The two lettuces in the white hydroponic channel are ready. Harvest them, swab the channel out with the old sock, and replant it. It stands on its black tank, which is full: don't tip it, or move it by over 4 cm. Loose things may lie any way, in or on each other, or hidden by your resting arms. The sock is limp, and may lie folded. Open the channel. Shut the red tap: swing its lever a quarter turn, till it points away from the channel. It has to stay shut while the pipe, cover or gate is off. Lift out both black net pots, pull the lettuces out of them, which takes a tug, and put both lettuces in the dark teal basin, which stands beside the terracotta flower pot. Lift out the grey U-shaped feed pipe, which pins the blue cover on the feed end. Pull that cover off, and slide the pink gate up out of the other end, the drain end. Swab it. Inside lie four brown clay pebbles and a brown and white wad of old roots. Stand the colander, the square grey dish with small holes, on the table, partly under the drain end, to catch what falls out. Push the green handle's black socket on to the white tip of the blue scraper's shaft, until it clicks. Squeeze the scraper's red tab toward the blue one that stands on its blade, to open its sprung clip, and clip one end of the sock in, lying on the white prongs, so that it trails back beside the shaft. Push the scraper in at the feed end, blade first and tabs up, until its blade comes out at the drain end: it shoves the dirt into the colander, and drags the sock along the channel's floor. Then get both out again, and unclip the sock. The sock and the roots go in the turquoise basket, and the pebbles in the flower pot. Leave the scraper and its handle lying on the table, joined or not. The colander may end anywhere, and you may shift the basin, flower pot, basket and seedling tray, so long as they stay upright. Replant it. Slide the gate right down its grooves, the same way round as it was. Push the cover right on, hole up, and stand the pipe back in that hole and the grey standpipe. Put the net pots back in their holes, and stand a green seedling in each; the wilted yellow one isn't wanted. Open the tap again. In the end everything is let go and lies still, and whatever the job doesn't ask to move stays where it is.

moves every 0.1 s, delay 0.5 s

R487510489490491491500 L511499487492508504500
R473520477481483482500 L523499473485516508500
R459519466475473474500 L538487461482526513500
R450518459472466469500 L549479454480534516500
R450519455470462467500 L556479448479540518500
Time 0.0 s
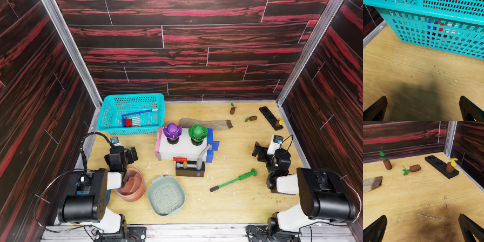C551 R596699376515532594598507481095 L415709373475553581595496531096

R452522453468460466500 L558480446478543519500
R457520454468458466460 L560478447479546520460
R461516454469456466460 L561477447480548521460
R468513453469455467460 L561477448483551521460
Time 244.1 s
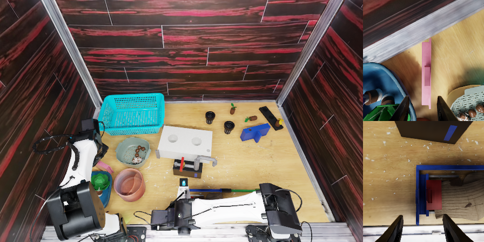C551 R494699304500588548600501499052 L394688350462591519545500589038

R495510506499499502500 L496503505502500503500
R490520513500499504500 L491506511505500507500
R491529517500499503500 L488513513506500508500
R493532520 L485516515507500509500
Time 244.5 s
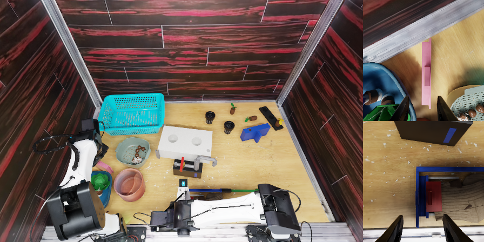C551 R494699305500587549600500499052 L394688350462591519545500589038

R496526517500499500500 L485517514505501507500
R499518513500499499500 L485518513504501506500
R497509507 L487515510501500504500
R498505505 L490514506
R499503504 L492508506
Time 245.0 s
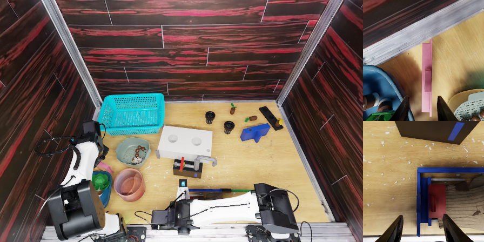C551 R493705307499587549600501499052 L393692350460589521545499589038

R500503504 L494504504
R500503504 L495502504
R501503504 L496502504
R500502503500500500460 L496502503
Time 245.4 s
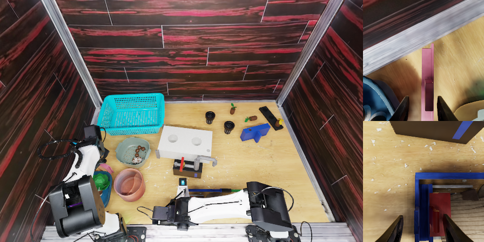C551 R493711310500587550600500499052 L390698352457588522545499589038

R500502502500500500460 L497502503
R499501500500500500466 L497502502
R500500500499500500480 L498501501
R500500499499500500482
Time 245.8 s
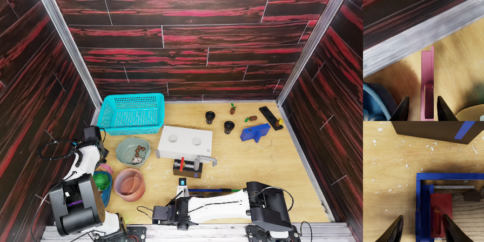C551 R493711310500587550600501499052 L389699352457587523545498589038

R500500499499500500483
R500500499499500500483
L501501500499500500462
L501501500499500499462
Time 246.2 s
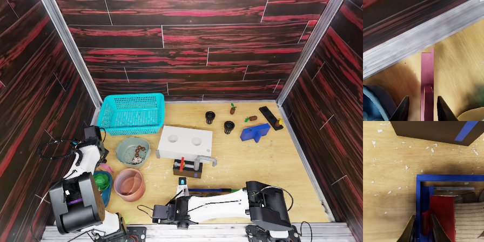C551 R493711311500587550600501499018 L388699353456587523545499589038

L501500500499500499483
L501500500500500499491
L501500500500500499491
L501500500499500499491
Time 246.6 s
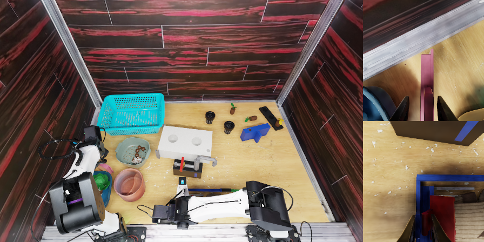C551 R493711311500587550600501499018 L388699353455586523545500589028

hold
hold
hold
hold
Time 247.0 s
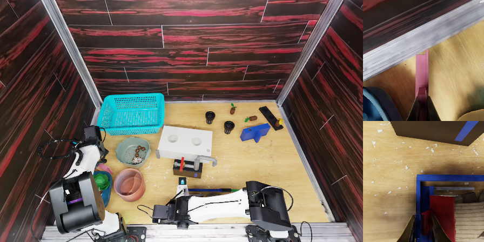C551 R493711311500587550600501499018 L388699353455586523545500589010

hold
hold
R495500500 L505485496498503499491
R490499500500501499490 L509471493496506498491
R480499500 L517448501499513500491
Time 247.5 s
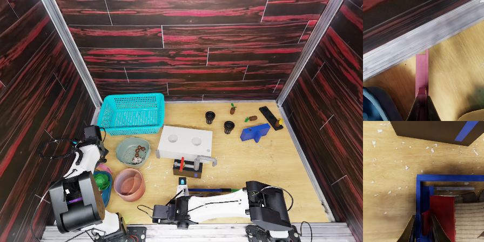C551 R493711311500587550600500500018 L388699353455586522545500589010

R472497500 L523430510504518502491
R467497500501500501490 L536420520511526504491
R467496500 L547421525513531504491
R466496502 L560434523512535504491
